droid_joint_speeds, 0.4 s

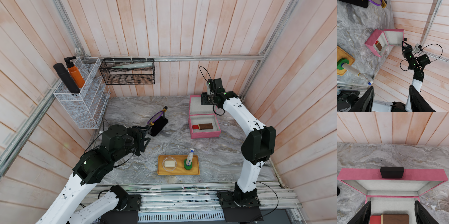R joints 14 110 105 -42 8 8, 516 -199 233, 68 3 -73, 5 -100 1, 61. L joints -38 47 68 -48 2 -101, 205 140 355, 69 -57 -45, 47 -13 87, 50. Camera -115 59 895, 63 -1 -78, -3 -100 -1

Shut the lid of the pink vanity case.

[0.00, 0.00, -0.01, 0.00, 0.00, 0.00, 0.33, 0.00, 0.00, 0.00, 0.00, 0.00, 0.00, 0.46]
